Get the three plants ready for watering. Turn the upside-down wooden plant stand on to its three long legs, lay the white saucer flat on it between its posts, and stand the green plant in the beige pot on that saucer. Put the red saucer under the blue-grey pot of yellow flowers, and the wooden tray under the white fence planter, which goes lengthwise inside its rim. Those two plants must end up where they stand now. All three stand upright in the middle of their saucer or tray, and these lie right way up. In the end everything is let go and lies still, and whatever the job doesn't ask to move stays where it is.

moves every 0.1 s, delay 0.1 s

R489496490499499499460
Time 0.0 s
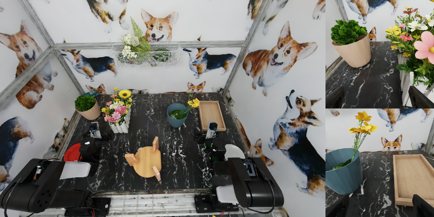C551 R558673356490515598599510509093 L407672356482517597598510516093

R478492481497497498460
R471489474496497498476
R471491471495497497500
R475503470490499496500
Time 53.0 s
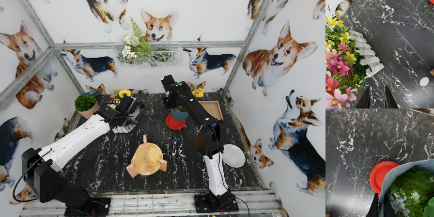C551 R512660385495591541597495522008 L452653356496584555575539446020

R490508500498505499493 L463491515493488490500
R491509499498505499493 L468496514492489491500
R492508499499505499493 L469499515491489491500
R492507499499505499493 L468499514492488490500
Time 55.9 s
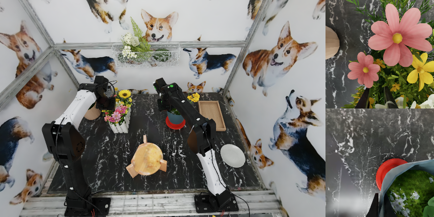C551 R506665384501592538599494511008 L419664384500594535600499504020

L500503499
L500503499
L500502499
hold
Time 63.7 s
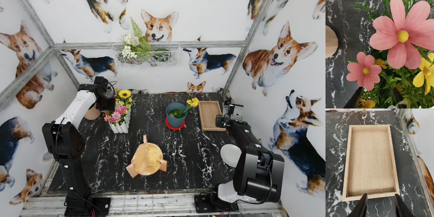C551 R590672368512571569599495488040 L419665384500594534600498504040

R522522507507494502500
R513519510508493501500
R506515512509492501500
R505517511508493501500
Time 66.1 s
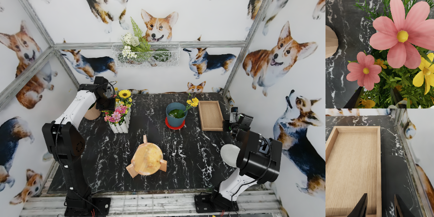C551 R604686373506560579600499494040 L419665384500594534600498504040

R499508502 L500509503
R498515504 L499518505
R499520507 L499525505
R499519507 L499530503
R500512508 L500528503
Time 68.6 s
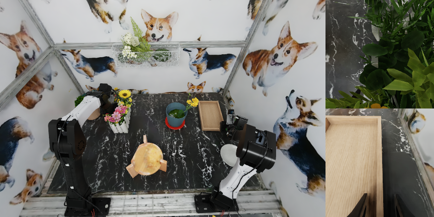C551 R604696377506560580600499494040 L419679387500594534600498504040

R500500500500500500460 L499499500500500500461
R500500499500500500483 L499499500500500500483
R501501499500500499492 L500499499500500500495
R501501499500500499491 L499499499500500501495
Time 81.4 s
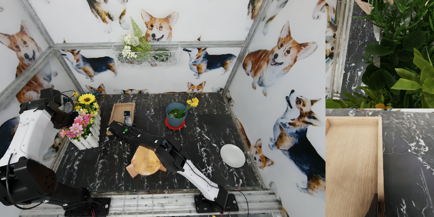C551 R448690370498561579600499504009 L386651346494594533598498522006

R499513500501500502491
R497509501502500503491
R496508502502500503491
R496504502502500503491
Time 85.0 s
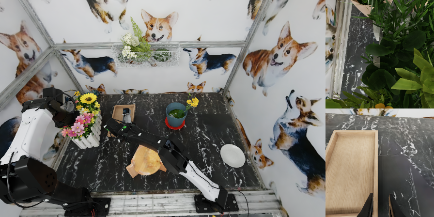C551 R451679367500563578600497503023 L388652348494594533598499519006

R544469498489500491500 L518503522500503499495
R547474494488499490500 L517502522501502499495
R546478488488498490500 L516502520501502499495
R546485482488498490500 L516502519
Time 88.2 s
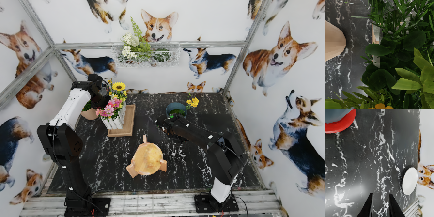C551 R538673340556577530581442498023 L415660383501594534600497504006

R545509476492503489500 L505511506
R535506482493502491500 L504510504
R533506483494502491500 L505513503
R535507482494502491500 L506515502
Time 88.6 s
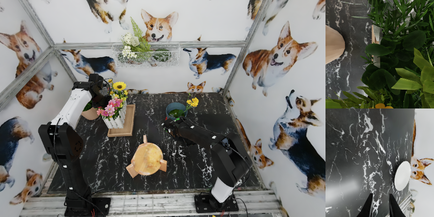C551 R549676335564574522576435498023 L415661385501593536600497503006

R543510476493503490500 L506517502
R533506482494502492500 L505516500
R532506484495502492500 L504515500
R534508484494502492500 L504514500
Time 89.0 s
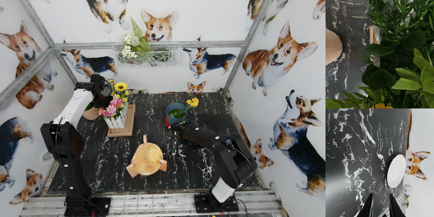C551 R559679330570570516571429498023 L416663386502593536600497503006

R540511479493503491500 L504513501
R533507483494503492500 L504513500
R526507488495501493500 L504512499
R522507491496501494500 L503510499
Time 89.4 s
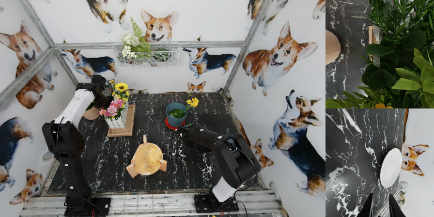C551 R569682326575565509566425497023 L417664387502593536600497503006

R522509490495501494500 L503510498
R520509490495501495500 L502510498
R517508491494500495500 L502510498
R514508491494500495500 L502511498
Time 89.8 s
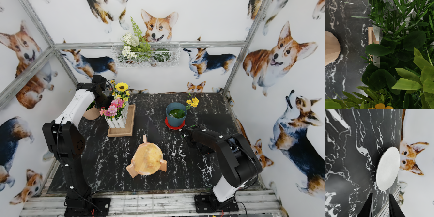C551 R574684325577563506563423496023 L417664387502593536600497503006

R513508491494499495500 L502511498
R513508490493499495500 L502510498
R513508490493500496500 L501507498
R513508490493500496500 L501502499
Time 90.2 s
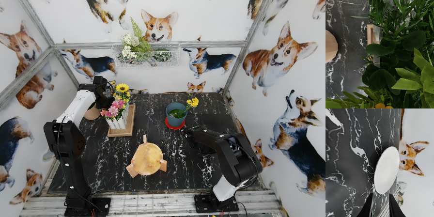C551 R577686324579561506562421495023 L417667387502594534600497504006

R510507490493500496500
R508505490493499496500
R506504491493499497500
R505503491494499497500
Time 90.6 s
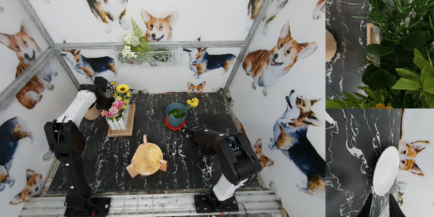C551 R579687324580560504561421495023 L418667386502594534600496504006

R505503490493499497500
R505503490493499497500
R505503491494499498500
R504501493496499499500
R502500496
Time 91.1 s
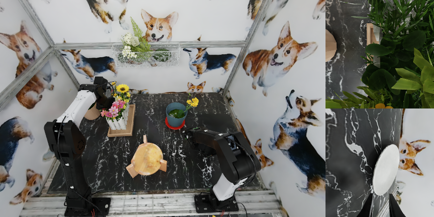C551 R580688323581559503559419499023 L418667386502594534600496504006

R501499498
hold
hold
hold
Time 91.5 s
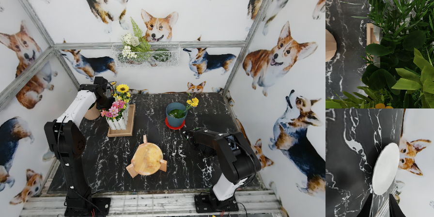C551 R580688322581559502559419501023 L418667386502594534600496504006

hold
hold
hold
hold
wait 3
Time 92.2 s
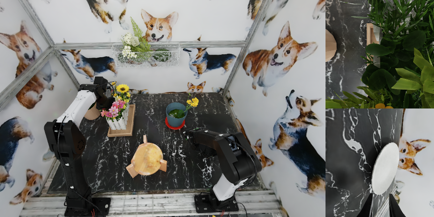C551 R580688322581559502559419501023 L418667386502594534600496504006

hold
L499507502
L499513503500499499495
L499517504
L498519503
L499518503
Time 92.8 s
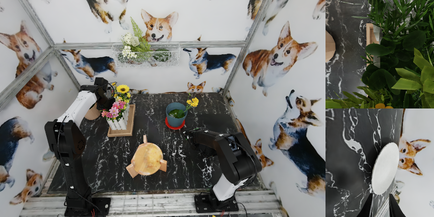C551 R580688322581559502559419500023 L418669387502594534600496504006

L499517503
L499517502
L499517502
L499516501
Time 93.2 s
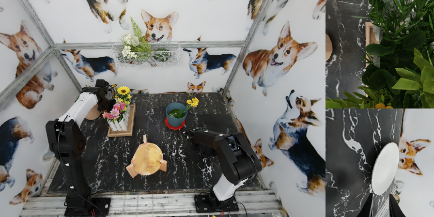C551 R580688322581559502559419500023 L418673387502594534600496504006

L499513501
L499510501
L499508501
L499506501
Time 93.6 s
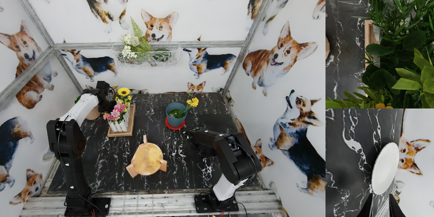C551 R580688322581559502559419500023 L418675387502594534600496504006

L499506500
L499507500
L500506499
L501504499
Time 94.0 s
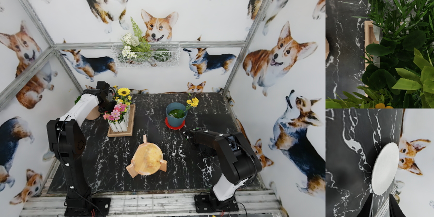C551 R580688322581559502559419500023 L418675388502594535600496504006

L501503500
hold
hold
hold
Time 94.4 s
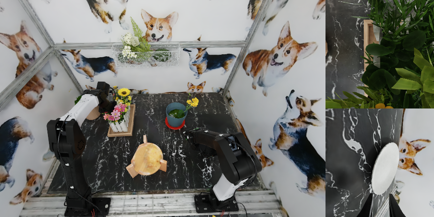C551 R580688322581559502559419500023 L418676388503594534600496504006

hold
L500501500500500500535
L500501500500500500535
L499502499499500500524
L498503496
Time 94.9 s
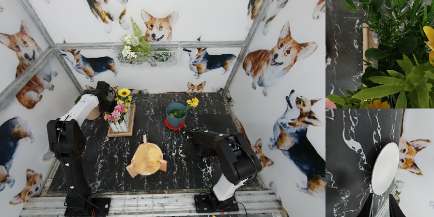C551 R580688322581559502559419500023 L418676389504593536600494504039

L498503495
L498503495
L498503495
L498503496
L498489495
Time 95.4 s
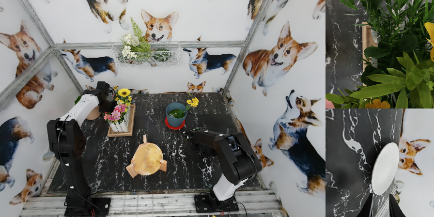C551 R580688322581559502559419500023 L418676388504593535600494504040

L499474493
L496460493500502501500
L493452493501504502500
L479459493501510503500
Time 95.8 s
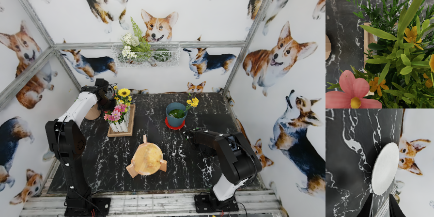C551 R580688322581559502559419500023 L418669387504594535600495504040

L467469494501515503500
L464480494500517503500
L463484497502520502500
L467485501504524501500
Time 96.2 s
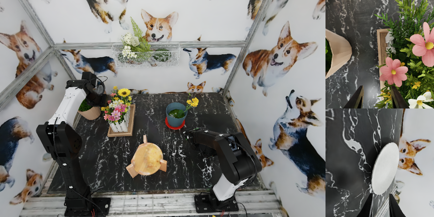C551 R580688322581559502559419500023 L409659387504593537600497496040

L475491503503523500500
L473496505504523499500
L476502505505523498500
L478504505505522498500
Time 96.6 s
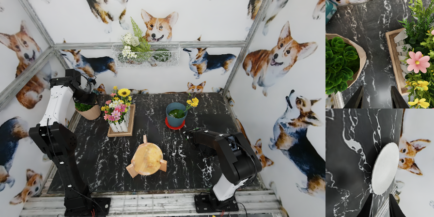C551 R580688322581559502559419500023 L395654388510591540597499477040

L486502504505517498500
L495505507506515498500
L500509507506514497500
L501512509506513497500
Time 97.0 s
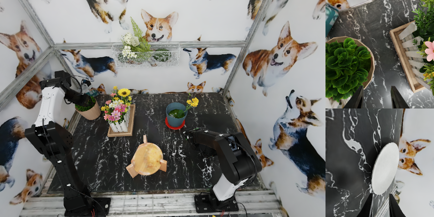C551 R580688322581559502559419500023 L388655388517590541594499465040

L500510510506511497500
L497507510507509498500
L498508510506508498500
L499511509505508498500
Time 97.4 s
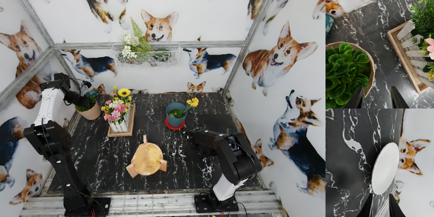C551 R580688322581559502559419500023 L387658390522588543590499457040

L499509509505507497500
L499510508505507497500
L500509507503505498500
L501508506502504498500
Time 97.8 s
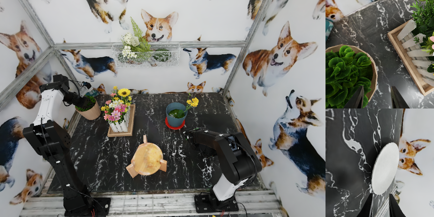C551 R580688322581559502559419500023 L386660391524586544588500453040

L502505505502503498500
L503504505502503498500
L503503505502503498500
L502503505502502498500
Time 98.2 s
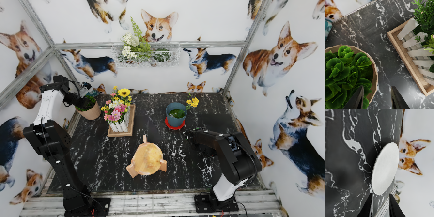C551 R580688322581559502559419500023 L386660391525586544587499452040

L502503504
L501503503
L500502501
L500502499
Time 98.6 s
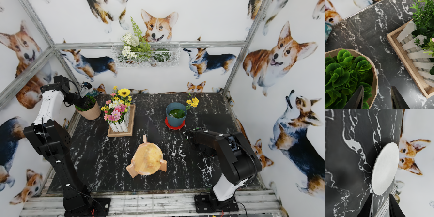C551 R580688322581559502559419500023 L386661392527585546587499450040

L500502499
L500502499
hold
hold
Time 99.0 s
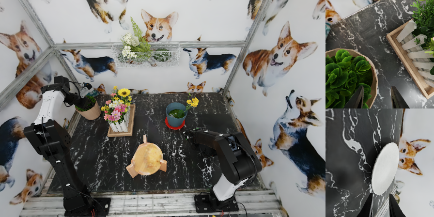C551 R580688322581559502559419500023 L386661392527585545587499450040

hold
R504511500 L499504500
R507521500499500499500 L498509501
R507521501 L498508501
R510519505 L498510503
R513515507 L499511505
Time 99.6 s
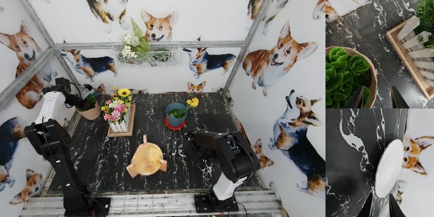C551 R582692320581559500559419500023 L386665392528585544587498450040

R514512507 L499512505
R511508507 L500510505
R507504508500497499500 L501508506
R505502508500497499500 L502508505
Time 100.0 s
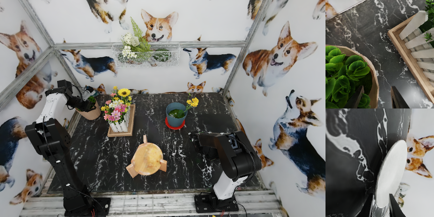C551 R586695320580559499559420500023 L386669393528585544587498450040

R504501506 L502506506
R504501505 L502505506
R505501504 L502507505
R505500505 L503508504
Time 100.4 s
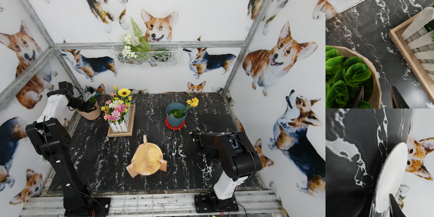C551 R588696321580560500560420501023 L385672394527585545587499450040

R504499505 L503506504
R502499506502498499500 L503503503
R501499505502498499500 L503502502
R501498505 L503502501
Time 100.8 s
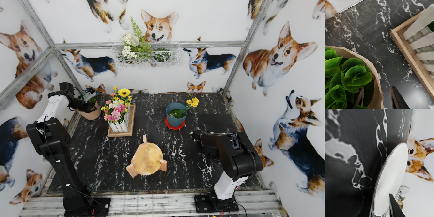C551 R588696321580560499560420501023 L385673394527585546587499450040

R501498505 L503502501
R500498504 L503502501
R500499503 L503502501
L502502501
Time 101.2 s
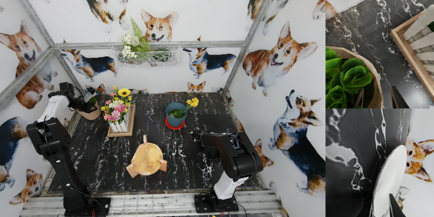C551 R589696322581559501559419501023 L385673394527585546587499450040

hold
hold
hold
hold
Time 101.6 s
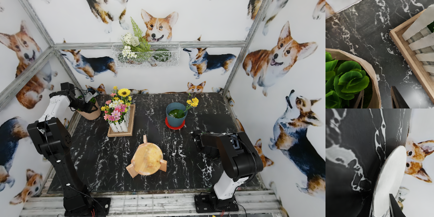C551 R589696322581559501559419501023 L386674394528585545587499450040

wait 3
R500500500500500499477 L499499500500500501460
R500500500500500499477 L499499500500500501460
R500500500500500500492 L500499500500501500483
R501500499500500500495 L500499499499501500495
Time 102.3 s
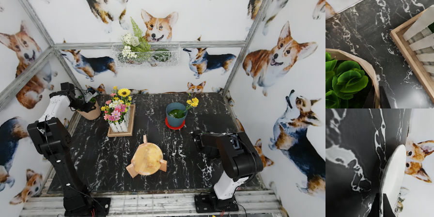C551 R589696322581559502559419501005 L386674395527585546587499450006

R501500500500500500495 L500499499499500500495
R500500500500500500495
hold
hold
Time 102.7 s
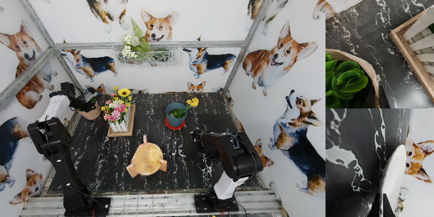C551 R589696322581559502559419500005 L386674395527585545587499450005

hold
hold
hold
hold
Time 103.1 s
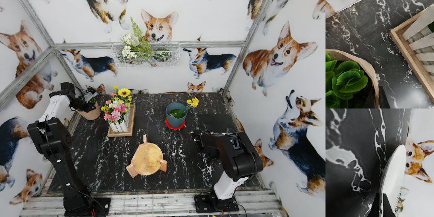C551 R589696322581559502559419500005 L386674394527585545587499450005

hold
R500486499 L500489500
R500471499500498500495 L500478500
R488460497500490500495 L504467491
R475455497500482500495 L508460483503499501496
